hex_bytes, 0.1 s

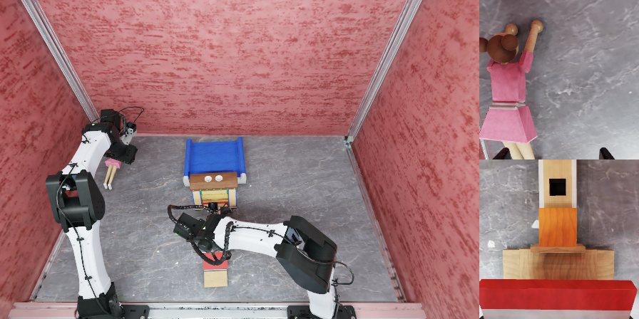R -78 837 342, -1 92 38, 100 -1 5, 78. L -443 779 653, -14 92 37, 95 23 -22, 61. Camera 893, 0 77 64, 100 0 0

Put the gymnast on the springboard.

8048048058008008003897ED7D183881D8058185BD
